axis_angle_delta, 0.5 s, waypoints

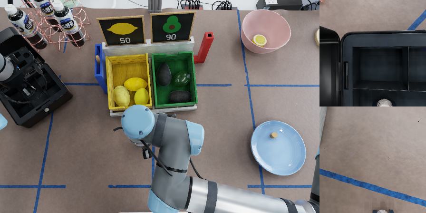R 352 30 25, 0 0 -100, -97 -25 0, 20. L 554 471 52, 9 8 -99, -75 -65 -12, 23. Camera 229 -12 786, 33 -2 -95, -1 -100 2

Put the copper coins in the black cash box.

right position: -0.1 0.1 -0.1; gripper: 3.2
left position: 0.1 -0.1 -0.1; rotation: -0.08 -1.00 0.02 0.4; gripper: 3.8
